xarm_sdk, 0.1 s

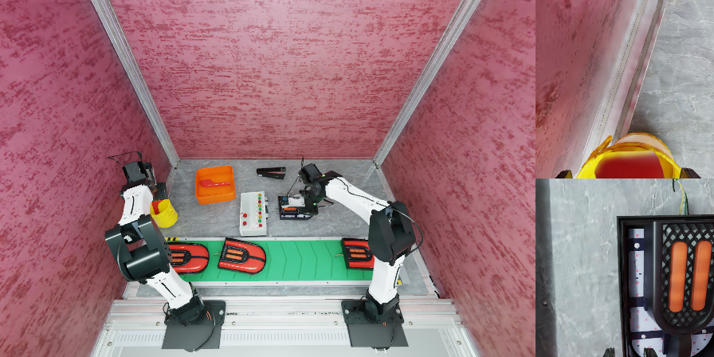R 356 -82 104, 10 26 -96, 99 4 12, 16. L 404 524 158, 50 30 -81, 32 -94 -14, 61. Camera -120 67 892, 64 -1 -77, -1 -100 1
right.set_servo_cartesian([355.6, -81.7, 103.6, 173.0, -14.6, 94.1])
right.set_gripper_position(147)
left.set_servo_cartesian([403.8, 524.0, 158.1, -169.9, -34.6, 13.2])
left.set_gripper_position(566)

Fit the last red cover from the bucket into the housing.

right.set_servo_cartesian([355.5, -81.5, 103.6, 172.9, -14.6, 94.0])
right.set_gripper_position(150)
left.set_servo_cartesian([406.8, 528.9, 136.8, -169.4, -33.6, 14.4])
left.set_gripper_position(452)
